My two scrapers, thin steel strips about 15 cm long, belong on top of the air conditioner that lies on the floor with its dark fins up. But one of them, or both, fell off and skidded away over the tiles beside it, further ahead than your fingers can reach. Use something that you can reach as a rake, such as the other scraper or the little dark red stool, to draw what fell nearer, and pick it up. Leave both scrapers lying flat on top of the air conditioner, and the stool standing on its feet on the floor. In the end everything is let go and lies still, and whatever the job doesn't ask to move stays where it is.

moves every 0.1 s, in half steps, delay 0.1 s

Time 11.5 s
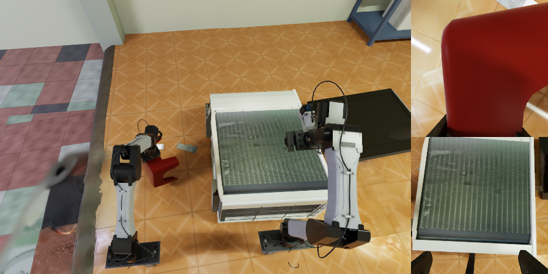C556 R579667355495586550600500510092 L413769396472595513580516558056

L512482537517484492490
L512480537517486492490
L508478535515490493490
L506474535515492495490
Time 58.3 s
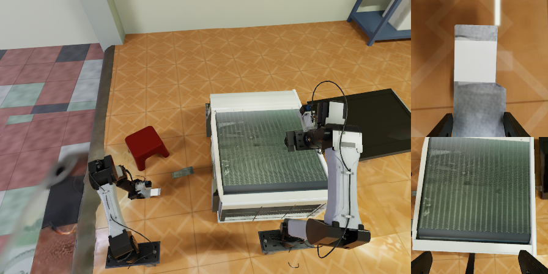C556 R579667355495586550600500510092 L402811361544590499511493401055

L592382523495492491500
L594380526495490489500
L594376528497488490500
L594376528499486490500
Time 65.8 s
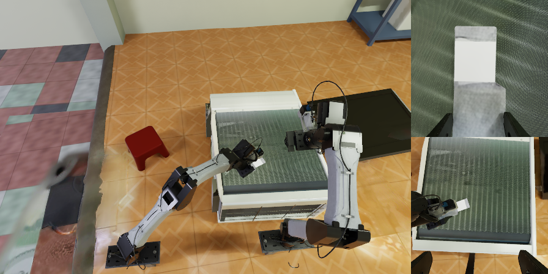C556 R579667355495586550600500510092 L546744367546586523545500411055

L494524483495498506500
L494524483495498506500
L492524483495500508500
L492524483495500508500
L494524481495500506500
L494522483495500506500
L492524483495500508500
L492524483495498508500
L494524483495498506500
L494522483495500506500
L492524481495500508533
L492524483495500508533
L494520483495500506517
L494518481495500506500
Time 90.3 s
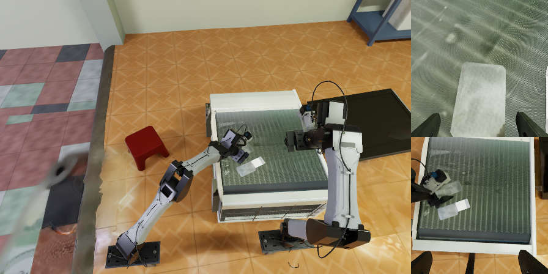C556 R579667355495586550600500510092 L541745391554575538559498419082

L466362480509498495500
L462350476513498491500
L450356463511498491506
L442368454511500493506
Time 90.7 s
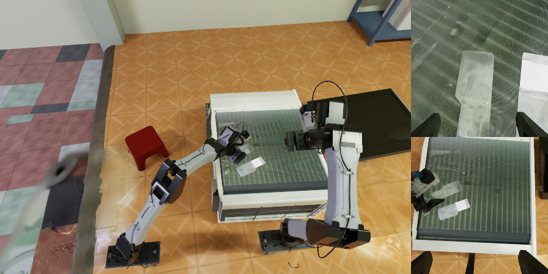C556 R579667355495586550600500510092 L535733385553577536559498419083

L435382447509500495506
L435388445511500493500
L446412460511500493500
L460434476511498495500
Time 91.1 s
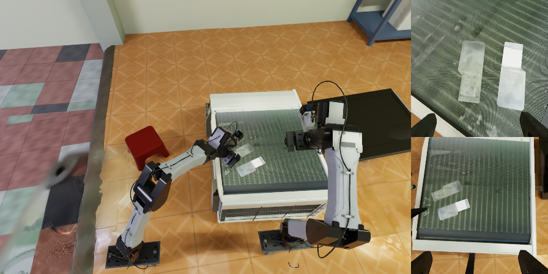C556 R579667355495586550600500510092 L525720375553576537559498419090

L469454487508498497500
L475468491506498497500
L479466494508500497500
L480460498509500495500
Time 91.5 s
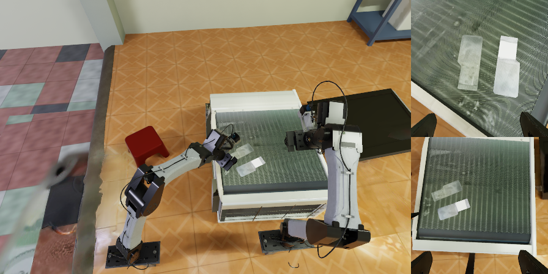C556 R579667355495586550600500510092 L522719371553576536559498419090

L480458498511500495500
L480460498511498495500
L480460500511498495500
L484458502509500495500
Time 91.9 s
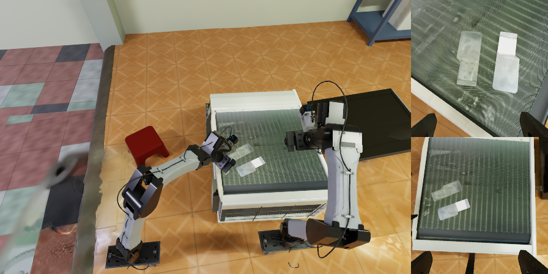C556 R579667355495586550600500510092 L520720369553576537559498419090

L487456505509500495500
L489456507509500495500
L489456509511498495500
L489456509511498495500
L489456507509498495500
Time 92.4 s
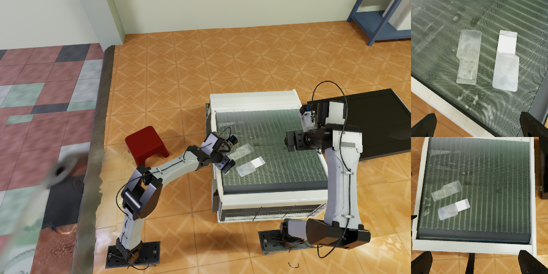C556 R579667355495586550600500510092 L520720369553576537559498419090

L489454507509500495500
L489454507509500495500
L489454509509498495500
L489454509509498495500
L489454509509498495500
L489454509509498495500
L489454509509498495500
L489460507508498497500
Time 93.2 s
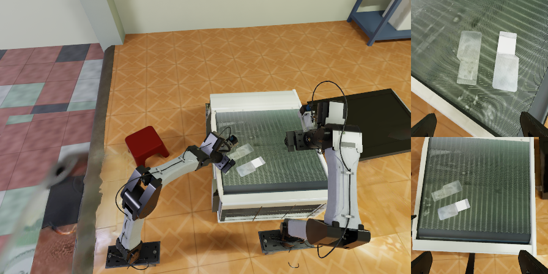C556 R579667355495586550600500510092 L520719369554575538559498419090

L491478505
L496496502
L496506502
L496508502
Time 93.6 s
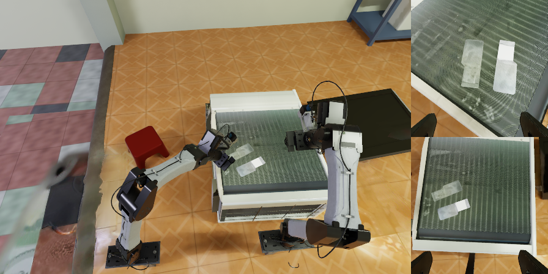C556 R579667355495586550600500510092 L519714370556573540559499419090

L496508502
L496508500
L496508502
L496508500
L496508500
L496508500
L496508500
L496508500
L498506502
L498504502
L498504502
hold
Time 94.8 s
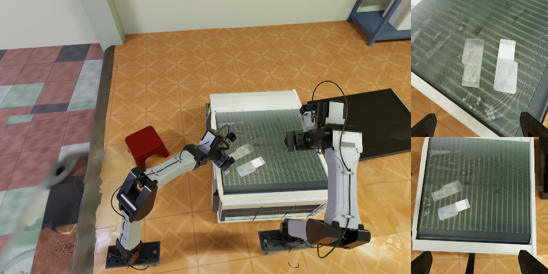C556 R579667355495586550600500510092 L519714370555573540559499419090

hold
hold
hold
hold
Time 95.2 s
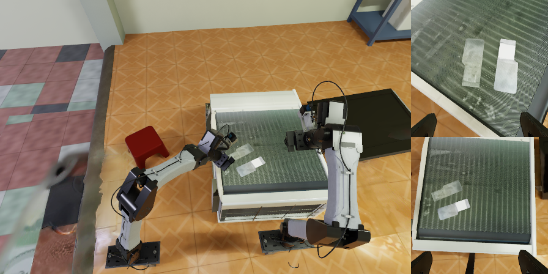C556 R579667355495586550600500510092 L519714370555573540559500419090

hold
hold
hold
hold
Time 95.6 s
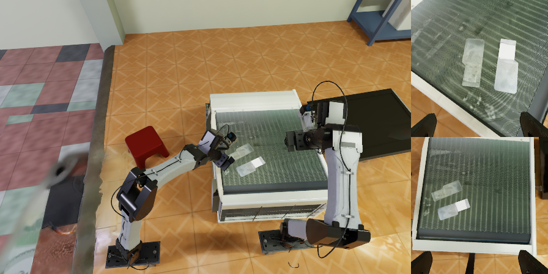C556 R579667355495586550600500510092 L519714370555573540559500419090

done
